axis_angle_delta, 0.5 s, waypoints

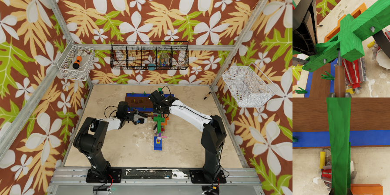R 380 -31 141, 50 0 -87, -4 -100 -2, 10. L 342 59 115, 24 -92 -31, -70 6 -71, 12. Camera -109 64 874, 63 0 -78, 0 -100 1

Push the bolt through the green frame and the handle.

right position: 0.1 0.0 0.0; gripper: 0.0
left position: 0.1 -0.6 0.2; rotation: -0.26 -0.91 0.31 0.4; gripper: 0.0
